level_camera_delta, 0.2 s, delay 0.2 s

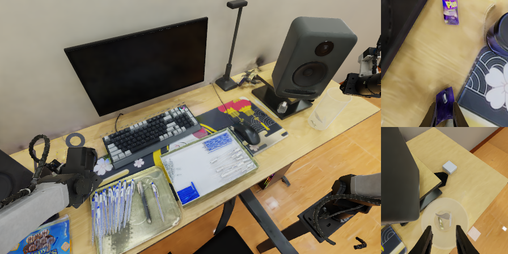R 554 430 537, 19 67 71, 97 -1 -25, 32. L -355 619 251, -42 84 33, 54 -6 84, 22. Camera 644, 0 77 64, 100 0 0

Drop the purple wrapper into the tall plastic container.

R500500500500500500501 L497497503501499502499
